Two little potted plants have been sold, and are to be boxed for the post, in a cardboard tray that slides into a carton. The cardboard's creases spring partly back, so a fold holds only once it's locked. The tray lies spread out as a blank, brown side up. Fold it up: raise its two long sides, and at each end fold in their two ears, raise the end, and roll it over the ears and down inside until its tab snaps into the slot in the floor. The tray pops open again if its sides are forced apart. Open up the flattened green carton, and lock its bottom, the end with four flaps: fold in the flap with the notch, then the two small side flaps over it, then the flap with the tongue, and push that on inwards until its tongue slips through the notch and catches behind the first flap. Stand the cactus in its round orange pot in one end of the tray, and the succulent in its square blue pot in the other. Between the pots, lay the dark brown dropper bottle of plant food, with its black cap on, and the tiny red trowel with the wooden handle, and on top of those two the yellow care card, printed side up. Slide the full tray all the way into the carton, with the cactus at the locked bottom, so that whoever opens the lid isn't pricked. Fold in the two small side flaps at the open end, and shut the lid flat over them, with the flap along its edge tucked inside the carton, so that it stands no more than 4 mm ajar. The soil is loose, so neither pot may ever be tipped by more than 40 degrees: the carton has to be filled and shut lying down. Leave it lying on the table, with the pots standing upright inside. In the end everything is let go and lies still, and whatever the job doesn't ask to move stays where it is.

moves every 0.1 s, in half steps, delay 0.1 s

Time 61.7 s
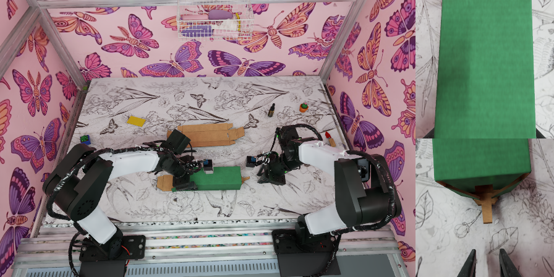C557 R550712341449586501505502600024 L491713341550587502504500400067

R477502494506486553494
R475504493505488553494
R478502496506492553488
R481500500508494554492
R482500498508496554492
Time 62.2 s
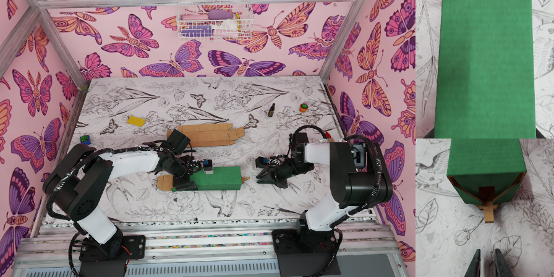C557 R548715340426568499501503600012 L491713341550587502504500400067

R484498498509496552500
R485492499509496539500
R489488500508498526500
R476480502507498515500
R463478502504500512500
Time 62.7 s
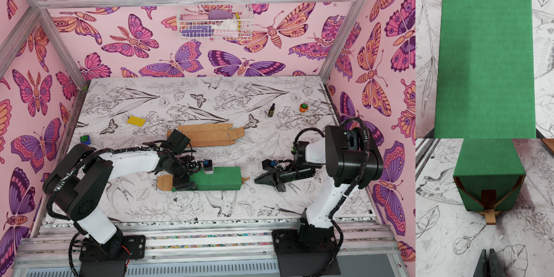C557 R547717340414551499499501600003 L491713341550587502504500400067

R453476500501500509500
R449472501499502508500
R457474508499504508500 L502500501
R465476509497506508500
R471478509497506508500 L502500501
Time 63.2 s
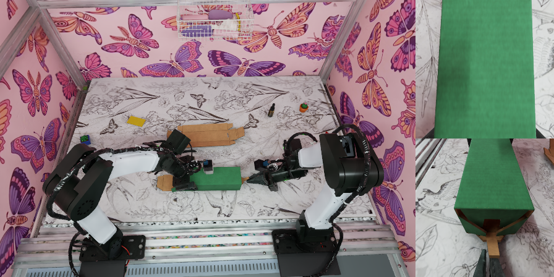C557 R538715340413549498497498600003 L491713341550587502503500400067

R472476507498504506500 L504500501
R475480506500504506500 L504500499
R479484505500502506500 L506500500
R483486507500502506500 L506500500
R485488505 L508500501
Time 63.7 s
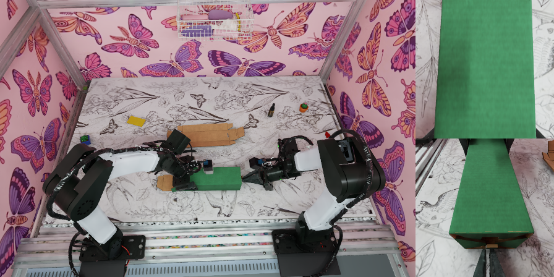C557 R534713340412548499499500600003 L491713341550587502503500400067

R485488505 L508500501
R485488505 L510500501
R483488505 L511500500
R481488506507498505500 L511500500
R481486506507498505500 L513500500
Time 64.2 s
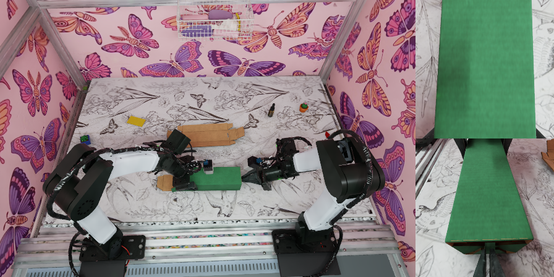C557 R533713340412548499501503600003 L491713341550587502503500400067

R481486506507498505500 L513500500
R481486506507498505500 L515500501
R479486505507498505500 L515498501
R485486505507498505500 L515500501
R490488505505500504500 L515500501
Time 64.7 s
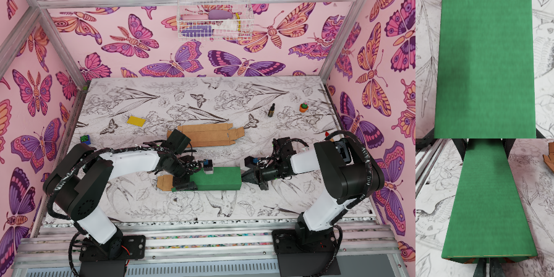C557 R530713340412548499500502600003 L491713341549587502503500400067

R494488504 L515500501
R495490502 L515500501
R495490502505498504500 L515500501
R495490502505498504500 L515500501
R495492502 L515498501
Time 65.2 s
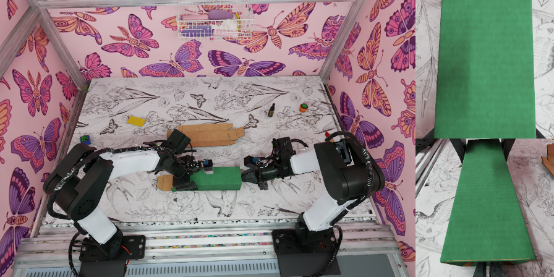C557 R530712340412547500500502600003 L491713341549587502503500400067

R495492502 L515500501
R495492502 L515500501
R497492503 L515500501
R497494503 L515500501
R497494503 L515500501
R497494503 L515500501
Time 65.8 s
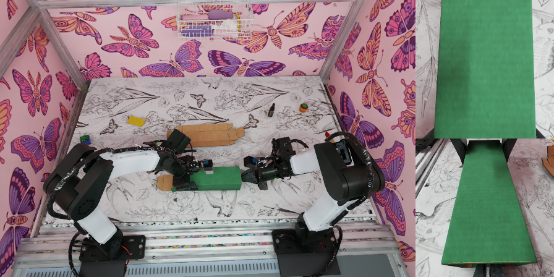C557 R530712340412547500500501600003 L491713341549587502504500400067

R497494501 L515500501
R499496502 L515500501
R499496502 L515500499
R500496500 L515500499
R499496502 L515500499
R498496499 L515500501
R498496499 L515500499
R500496500 L515500499
R500496500 L515500499
L515500501
L515500499
L515500501
